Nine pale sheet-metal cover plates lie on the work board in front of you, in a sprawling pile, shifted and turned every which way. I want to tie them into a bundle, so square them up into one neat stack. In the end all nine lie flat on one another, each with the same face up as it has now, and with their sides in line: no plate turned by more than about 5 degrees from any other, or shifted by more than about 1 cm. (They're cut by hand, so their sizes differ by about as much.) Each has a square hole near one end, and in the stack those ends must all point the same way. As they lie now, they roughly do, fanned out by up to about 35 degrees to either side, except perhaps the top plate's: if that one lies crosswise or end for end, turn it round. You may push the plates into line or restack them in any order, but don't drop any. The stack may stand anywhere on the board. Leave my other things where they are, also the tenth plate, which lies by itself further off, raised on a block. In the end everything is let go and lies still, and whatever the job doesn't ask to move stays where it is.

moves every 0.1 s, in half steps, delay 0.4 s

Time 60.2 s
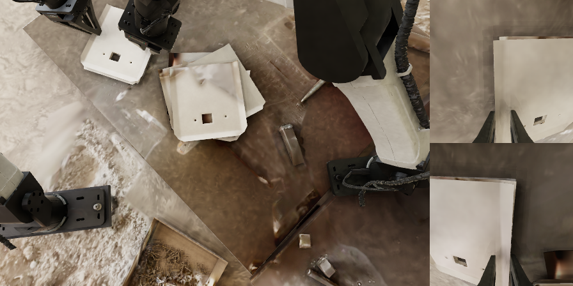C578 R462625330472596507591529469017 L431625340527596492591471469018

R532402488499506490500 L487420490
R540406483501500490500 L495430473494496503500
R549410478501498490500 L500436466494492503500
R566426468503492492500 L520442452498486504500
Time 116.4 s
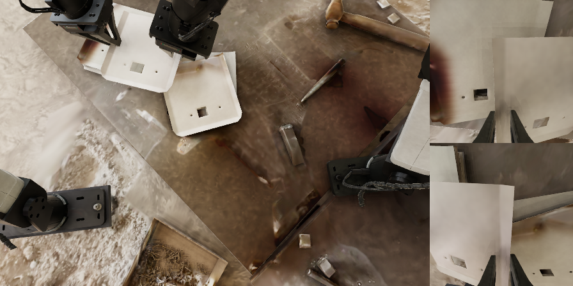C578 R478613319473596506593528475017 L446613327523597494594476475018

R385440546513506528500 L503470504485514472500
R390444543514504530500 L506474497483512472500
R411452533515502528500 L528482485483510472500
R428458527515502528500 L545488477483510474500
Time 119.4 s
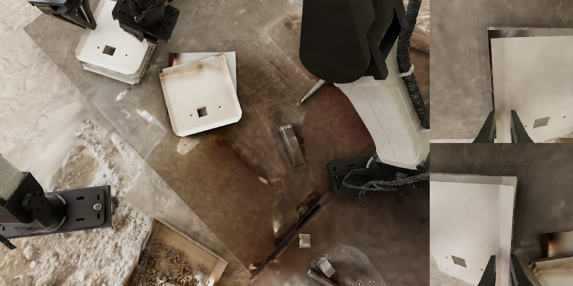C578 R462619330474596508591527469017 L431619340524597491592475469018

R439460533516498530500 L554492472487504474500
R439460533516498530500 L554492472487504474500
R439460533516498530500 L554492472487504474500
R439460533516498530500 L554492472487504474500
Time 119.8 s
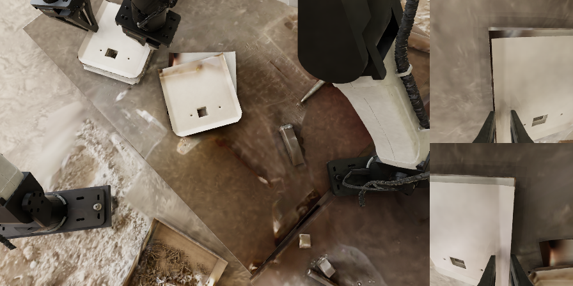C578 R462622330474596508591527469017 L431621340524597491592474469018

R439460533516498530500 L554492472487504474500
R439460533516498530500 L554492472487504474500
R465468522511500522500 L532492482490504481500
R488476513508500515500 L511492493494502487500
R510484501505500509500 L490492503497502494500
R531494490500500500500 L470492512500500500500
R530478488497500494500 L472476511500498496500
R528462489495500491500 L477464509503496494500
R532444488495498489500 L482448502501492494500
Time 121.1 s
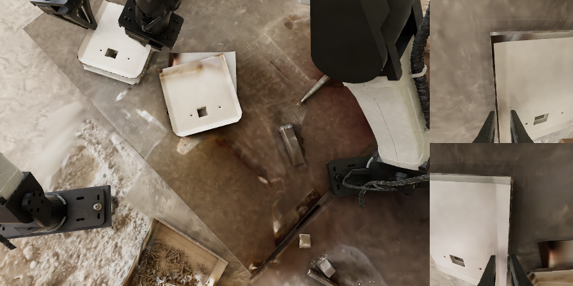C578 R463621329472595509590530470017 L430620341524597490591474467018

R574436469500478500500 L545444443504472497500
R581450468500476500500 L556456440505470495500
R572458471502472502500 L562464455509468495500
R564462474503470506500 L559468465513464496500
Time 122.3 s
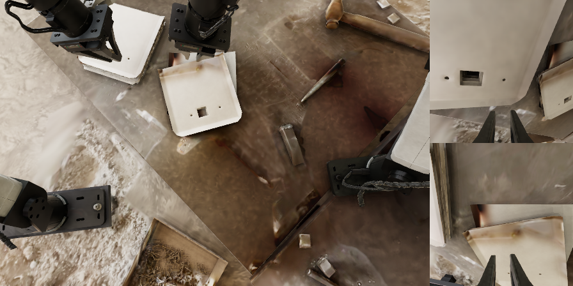C578 R488615318476597499597524493017 L450614316525597492596475491018

R559470467501470506500 L560474475513458496500
R559472467501470506500 L559476477514458498500
R552482468501472504500 L551484482512460498500
R546490469501476504500 L539490493515462496500
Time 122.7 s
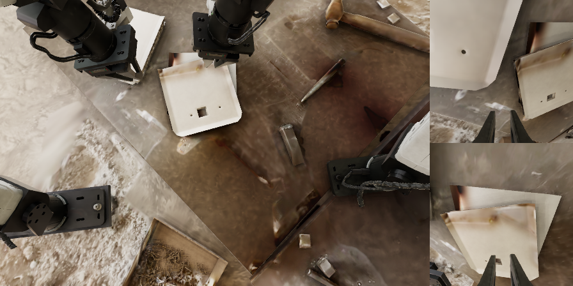C578 R497614313476597496597524506017 L461614305526596495597474502018

R531490478501482504500 L523490511515468496500
R518498486501488506500 L509498523515476496500
R507502495501494506500 L504502533515482494500
R504506497501496506500 L500508532515486494500
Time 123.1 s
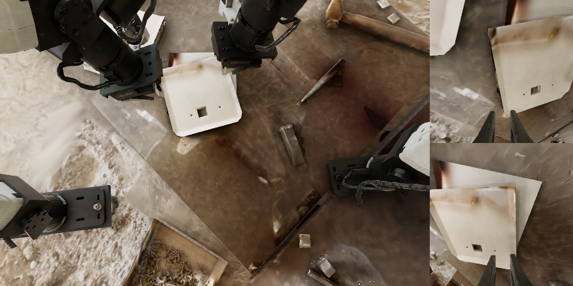C578 R505614309476597493595525518017 L472614296526597498596475514018

R504506497 L498508530513490496500
R504500497 L500500530513492496500
R507502495 L500500530512492498500
R507504495 L499506528510492497500
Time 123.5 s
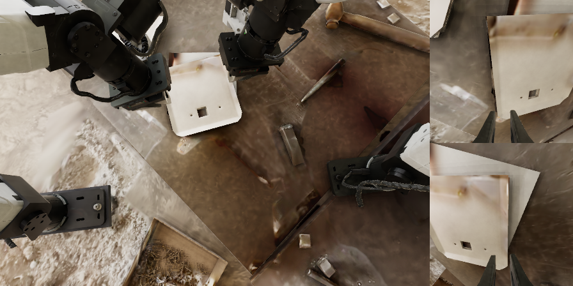C578 R508617307476597492594525523017 L474617295526597500594475521018

R509510493 L497512526510492499500
R509512493 L497514526510492499500
R509512495 L497512526510492499500
R509510493 L499504528510492497500
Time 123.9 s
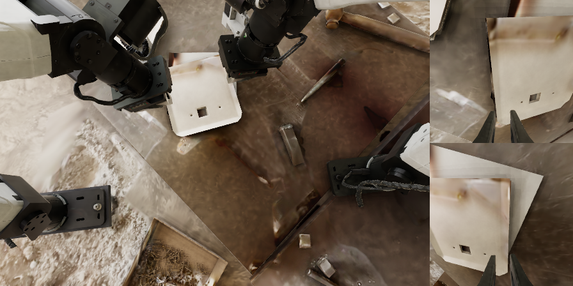C578 R507619308474596494594527523017 L474618295527596502594473521018

R509508493 L499498526510492497500
R511506491494498497500 L499494526508492499500
R511504491494498497500 L497494524508494499500
R511504491494498497500 L497494524508494499500
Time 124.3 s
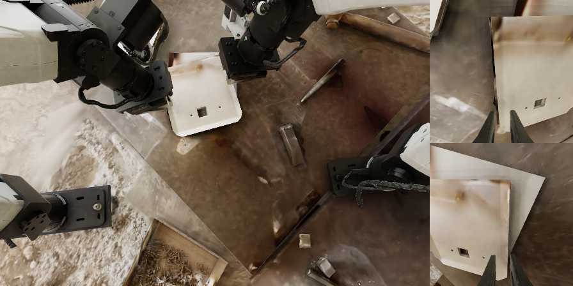C578 R507621308473596495593527524017 L474621295527596502594474522017

R511504491494498497500 L497492524508494499500
R511504491494498497500 L497492522508494499500
R511504489495500495500 L498494518506496499500
R509502491 L498494514504496499500
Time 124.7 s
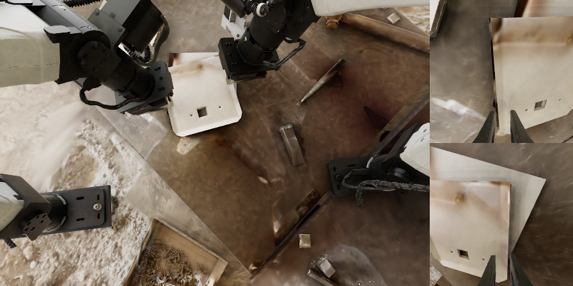C578 R507621308473596495593528524017 L474622295527596503594473522017

R507502493 L499494510
R507502493 L501494506
R505500495 L501494504
R502500496 L501494504
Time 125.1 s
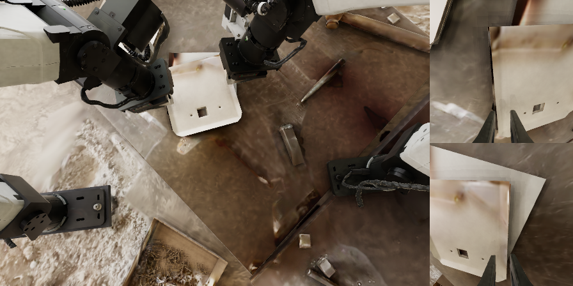C578 R507621308472596494593528524017 L474622297527596505594473522017

L503494504
L504494502
L504494502
L504494502
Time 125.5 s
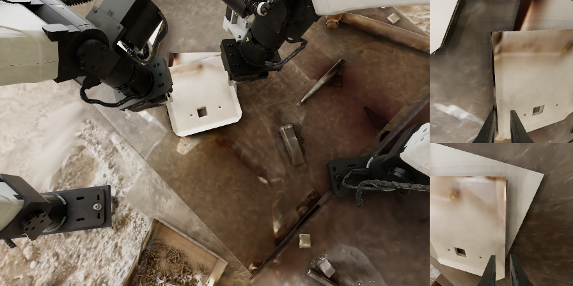C578 R508621307474596493593527524017 L473622297527596506593473523017

L504494502
L504496500
hold
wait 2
R500504504 L500506500
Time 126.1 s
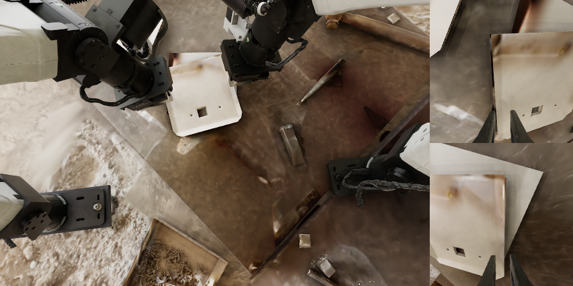C578 R509621307474596492593527524017 L474621298527596507593472523017

R498510504 L500510500
R498516504 L498516502
R496514503 L498518502
R496514503 L496524500
R495516505 L495530495
R493514507503500504500 L493532493
R493510507503500504500 L489534489494500503500
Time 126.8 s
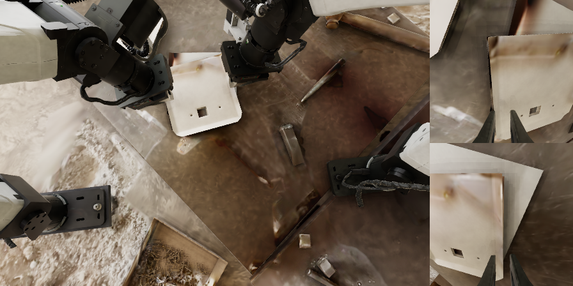C578 R509623307475597491594526523017 L474621299528596508593471523017

R491504509505500507500 L488534486493500505500
R491502509505500507500 L486532486493500505500
R491502507503500504500 L486530486493500505500
R491500509503500504500 L486530486491500505500
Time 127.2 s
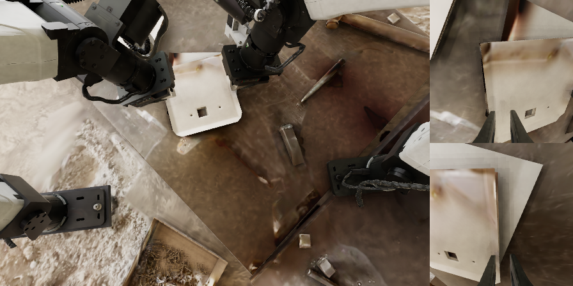C578 R510625306476597490594525523017 L475621300529595510592469522017

R491500509503500504500 L488526486493502505500
R493500507 L495514493
L499504496
hold
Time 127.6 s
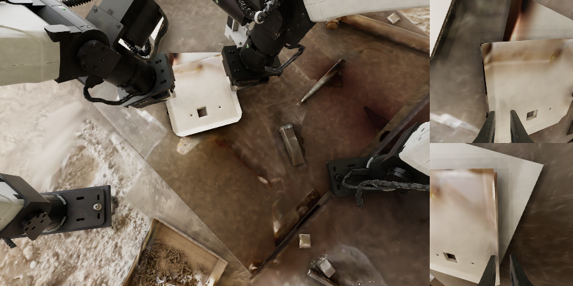C578 R509625306476597491594526523017 L475623300529595509593470523017

hold
hold
R496500498 L506498501
R491498495 L512496501
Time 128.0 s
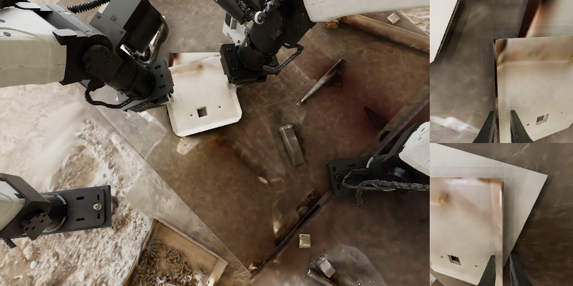C578 R508625307474596492593527524017 L473625299527596507593472524017

R483496494 L520496504
R477496493 L525494507
R470494498501500506500 L533490514503500492500
R462490499502496514500 L540486519508502485500
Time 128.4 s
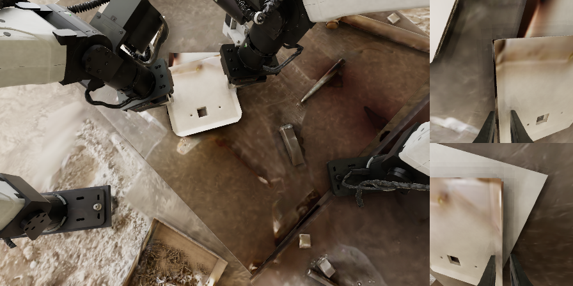C578 R508625307474596492593527524017 L473625299527596507593472523017

R448484500501492522500 L555480529513504477500
R436478498503490527500 L574472537518506470500
R444474495503492523500 L568466533516504472500
R444468495501492522500 L567460532516504472500
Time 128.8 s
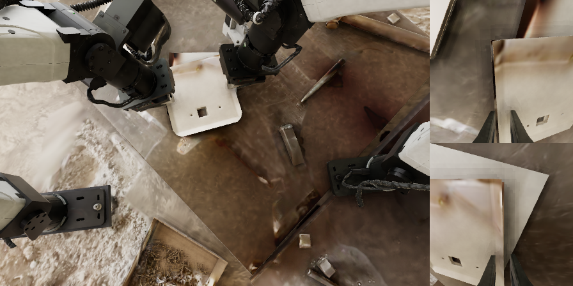C578 R507625307473596492593528522017 L474625299526596507594473523017

R446444495501492522500 L567436532516504472500
R446420495501492522500 L565412530514504471500
R444398497501492522500 L560392534513506473500
R437380500503494525500 L555376531513508473500
R427382507507498527500 L542380537516512472500
R418386512508502529500 L533388544516516472500
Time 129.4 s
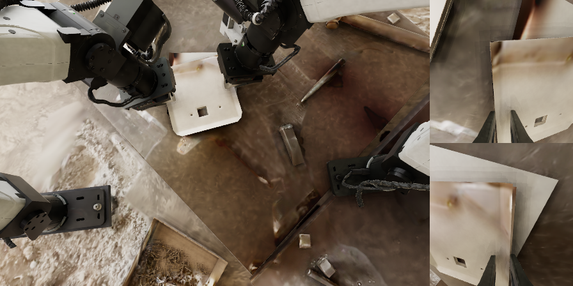C578 R506625308472596492593529522017 L474625300527596507593472522017

R399404520508510529500 L513410556514524471500
R386418526509514527500 L496430562511530473500
R377432529509516527500 L490446561509534473500
R373450533507520525500 L488458561507540475500
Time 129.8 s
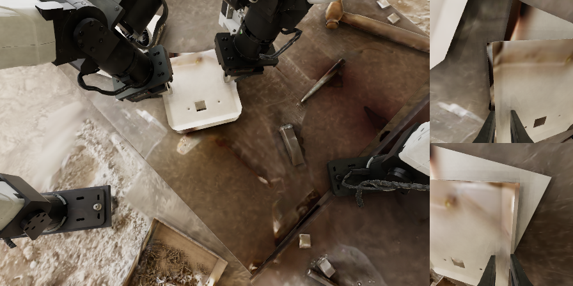C578 R505618308474596490594528521017 L473617301526596506594474522017

R375456533505522523500 L489466559505544476500
R377454533507522523500 L491468553505542476500
R373450537509524523500 L490466549503542476500
R371446536509526523500 L486466545499544476500
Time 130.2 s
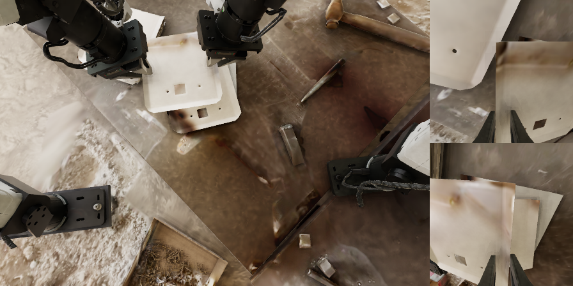C578 R496612313470595495594531512017 L464612309527596506595473515017

R368446538509526523500 L487470543497544475500
R366446542511528524500 L485472538495544475500
R364446542511528524500 L486474533493544475500
R368444540511528524500 L489472525489542474500
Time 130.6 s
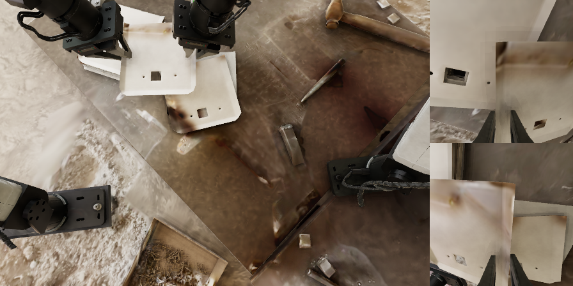C578 R485612318469595498595531499017 L453612319526596502596474502017

R374446539513526524500 L496474518487540474500
R385446536513524524500 L505474509485536474500
R393446533513522524500 L514474498483532476500
R402446528515518524500 L522476487483528476500
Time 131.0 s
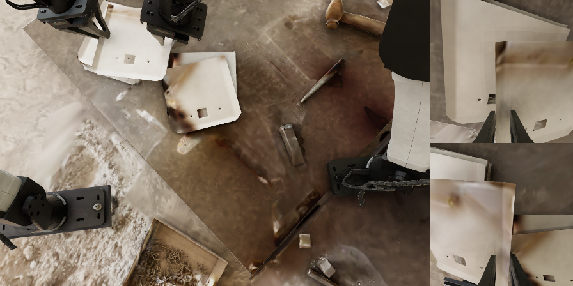C578 R473612325470595503594530484017 L441612330526597498596474487017

R417448522515512524500 L534476472481520477500
R429456519517506524500 L545486465479514477500
R437462520517502524500 L553492462479510477500
R439464523519500525500 L555492464479508477500
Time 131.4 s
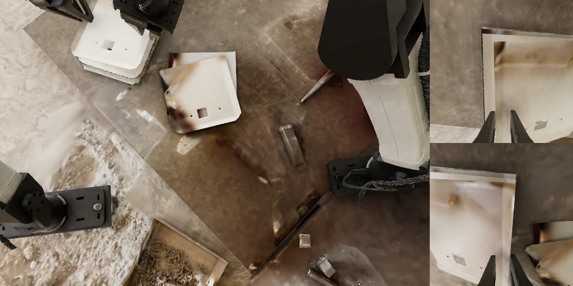C578 R464612330471595506591530472017 L432612339526597496593474473017

R439468523519500525500 L555496462480506479500
R439470523519500525500 L555496464480506479500
R439476523519500525500 L555500462482504480500
R439482523519500525500 L553504462482504480500
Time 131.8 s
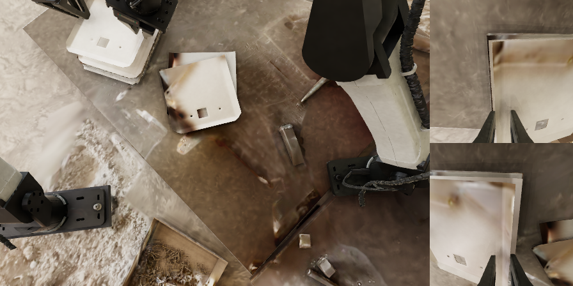C578 R462612330471596506590529469017 L431613341526596494591474469017

R439484523519500525500 L553508462482504480500
R439478523519500525500 L555502462482504480500
R437470522519500527500 L555498464482504480500
R439468523519500525500 L553496464480504479500
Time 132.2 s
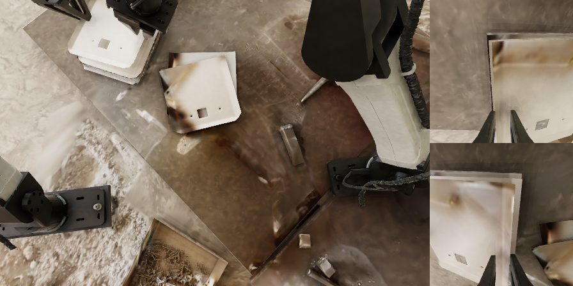C578 R462613330471596506590529468017 L431614341526596493591473468017

R439468523519500525500 L555496464480504479500
R439466523519500525500 L555494462480504479500
R439466523519500525500 L553490462483504478500
R438466525519500525500 L553490462482504480500
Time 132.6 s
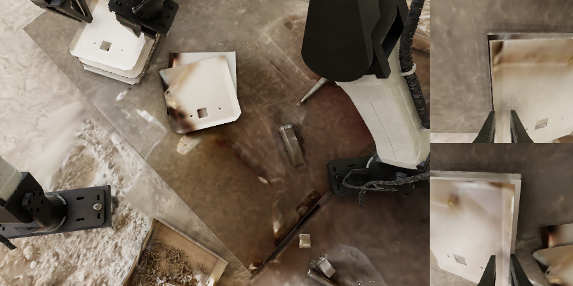C578 R462614330471596506590529468017 L431615341526596494591473468017

R438466525519500525500 L555490462482504480500
R440476527519498525500 L555496464483502478500
R442482529519496527500 L555500464483502478500
R442488531519496527500 L555504464481500477500
R444490531519496527500 L555506462481500477500
R443484533519496527500 L557506463481498477500
R443478533519496525500 L555502462481498477500
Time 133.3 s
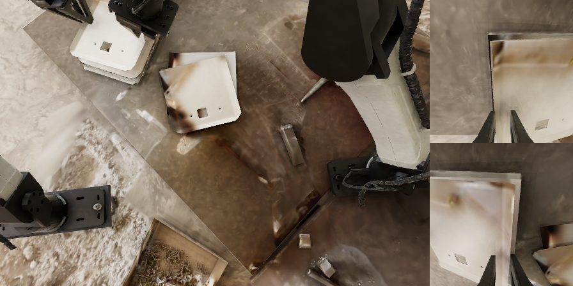C578 R462615330472596506590529468017 L431616341526596493591473468017

R445478536519494525500 L557502463481498477500
R445482536519494525500 L557504463481498477500
R445480536519494525500 L557504463481498477500
R445478536519494527500 L557500463481498477500
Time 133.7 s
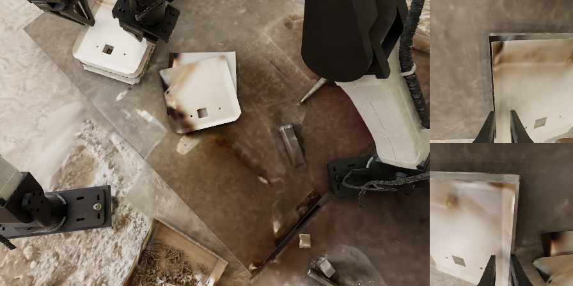C578 R462618330471596506590529468017 L431618341526596493591473468017

R445474536519496527500 L555496464481498477500
R445472536519496527500 L557494465481498477500
R445468534519496527500 L557492463479498477500
R445468534517496524500 L557492463479498477500
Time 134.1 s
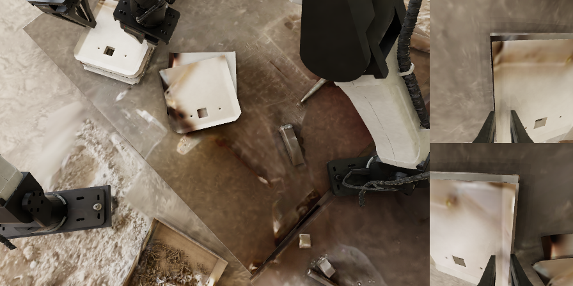C578 R462620330472596506591529469017 L431619341526596494591473469017

R445468534517496526500 L557492463479498477500
R445468534519496527500 L557492463481498477500
R445468534519496527500 L557490463481498477500
R467474522514496520500 L533492474484500484500
R491480511508498513500 L512492487489500489500
R512486501505498507500 L492492499495500493500
R531492490500500500500 L470490510500500500500
R530478488499504492500 L475476509498504500500
R528464487500508486500 L483464504492508499500
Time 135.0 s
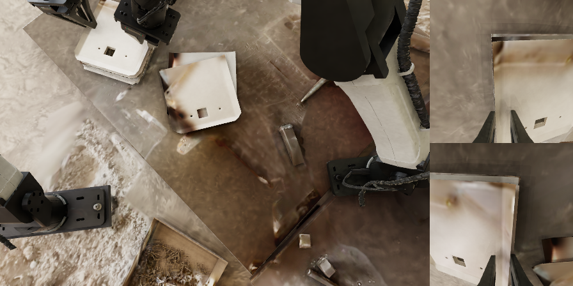C578 R462620330471596506590529469017 L431620341526596494591473469017

R528446487500506486500 L499454492488506499500
R527428495503504490500 L509448475486504498500
R533430492505498491500 L520452456484498498500
R544432487505496491500 L526452451486492498500
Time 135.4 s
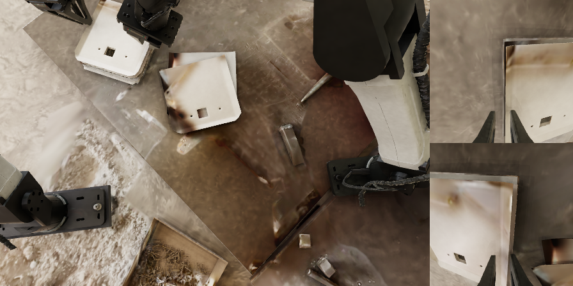C578 R463620330469595508590532469017 L428619344526596496591474467017

R561434481507488495500 L544456439490484499500
R576436475508480497500 L564458423494478499500
R580446474508474499500 L574460425498476498500
R569452480510472503500 L576462441504472499500
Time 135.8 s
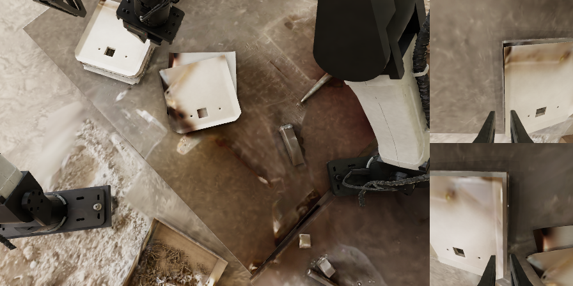C578 R464617328472596505590528467017 L427615344526596494590473467017

R564458486509470505500 L575468451506468497500
R561462483507470507500 L570474452504466497500
R559460479507468507500 L575474451505464495500
R557458477507468509500 L577474451505464495500
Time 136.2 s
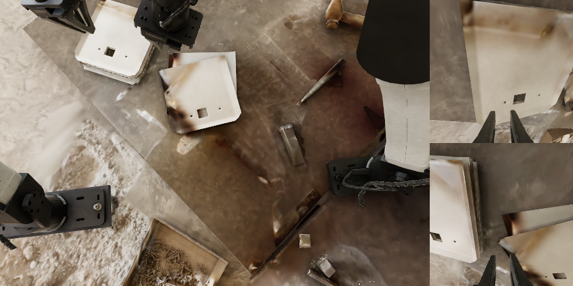C578 R475614322476597503594524474017 L435613332525596490593473474017

R557460477507468509500 L577472451505464495500
R558462475505468509500 L577472451505464495500
R558464475505468507500 L577474451505464495500
R558468473505468507500 L573478451505464495500
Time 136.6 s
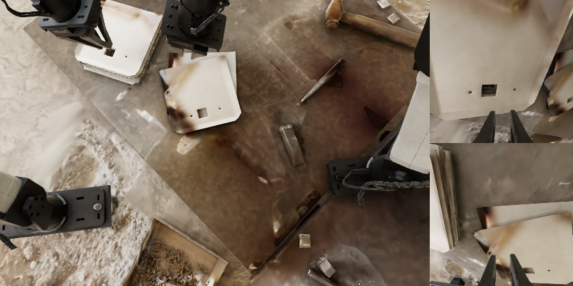C578 R485614319477597500596523486017 L445613322525597493596474485017

R558468471505468507500 L571478448505462495500
R560470469505468507500 L571480450506462497500
R558470471505468507500 L568478454506462497500
R552480474505470507500 L561488463506464497500
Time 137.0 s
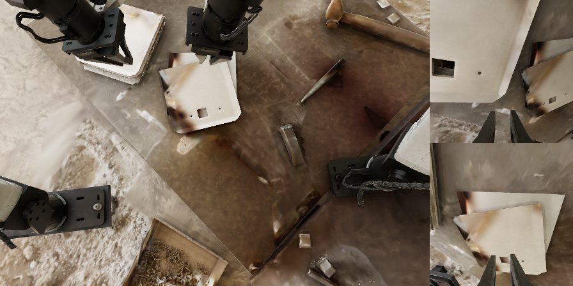C578 R495613315476597497597524499017 L457612312526597497597474497017

R545490477503474506500 L550496470504466497500
R528508483503480506500 L530514486504472499500
R515516490503486506500 L516520500506478497500
R504516497505490507500 L509522509506484497500
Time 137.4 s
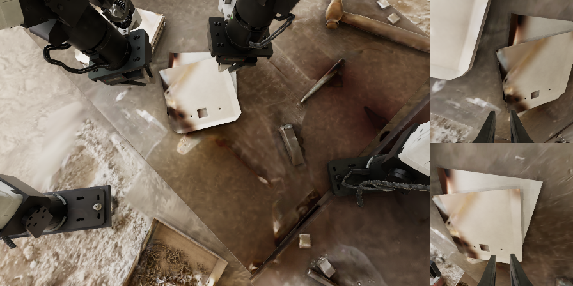C578 R504613310476597494596525511017 L468612302527596500596473508017

R500512502505494507500 L507520511506490497500
R498504504503496506500 L509510511506494497500
R500504502501496504500 L507512507504494499500
R502508500 L505514505
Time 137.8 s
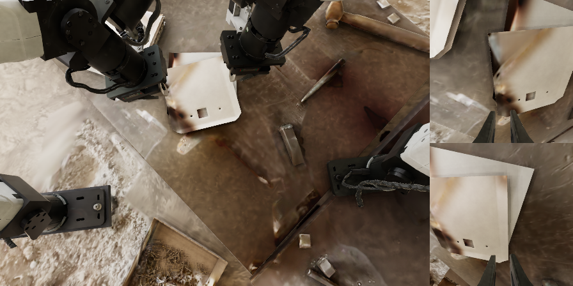C578 R509617307476597492595525518017 L472616298526596502595474518017

R506514497 L504518502
R509518495 L502520502
R509522495 L504518502
R509520495 L504518502
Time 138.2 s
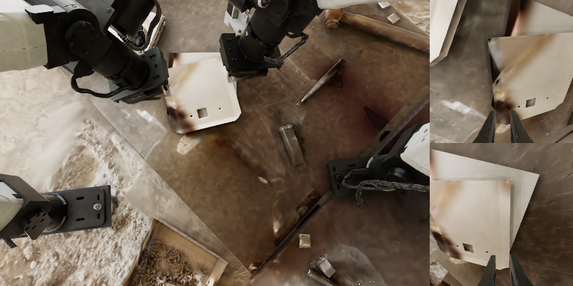C578 R508619308473596494594527519017 L473618299528596505594471519017

R508514497 L504512502
R506508497 L502506500
R506504497
R509502495
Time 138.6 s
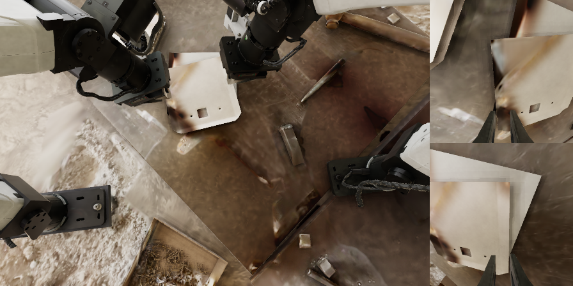C578 R508621308473596494594528520017 L473621299528596505594472520017

R511504495
R511502493
R511502493
R509502493
